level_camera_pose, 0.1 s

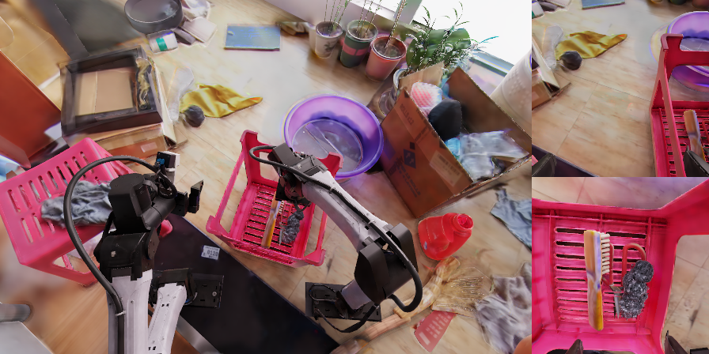R 100 777 305, 5 98 18, 98 -2 -20, 55. L -194 617 284, 23 54 81, 96 -1 -27, 91. Camera 1001, 2 90 43, 100 -2 0
R525694326505598518598498480055 L451654321523554581596499473091

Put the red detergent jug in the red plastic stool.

R534676328504596527598500483055 L451654321523554581596499473092
